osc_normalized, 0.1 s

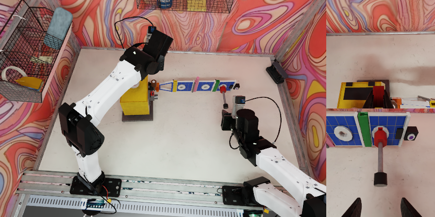R 317 -230 112, 85 8 -53, 7 -100 -2, 48. L 456 117 271, 76 16 -64, 9 -99 -14, 11. Camera -87 24 853, 48 3 -88, 6 -100 0

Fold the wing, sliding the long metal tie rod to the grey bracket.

[0.000, 0.000, 0.000, 0.000, 0.000, 0.000, -0.06, -0.004, -0.045, 0.003, -0.015, -0.025, -0.013, 1.00]
